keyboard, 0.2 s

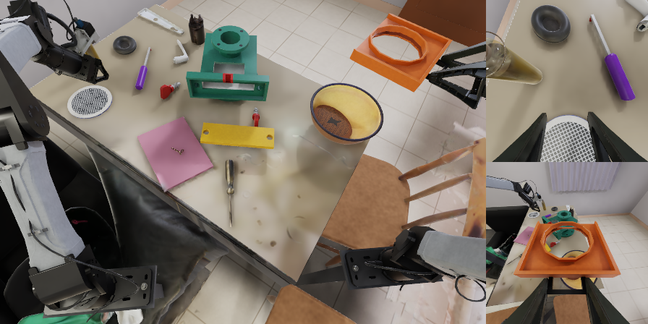R 343 283 329, -66 47 59, 66 -2 75, 52. L -413 555 578, 18 84 51, 94 0 -33, 59. Camera 605, 4 89 46, 100 -4 0

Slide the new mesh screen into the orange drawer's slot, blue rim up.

R> x40
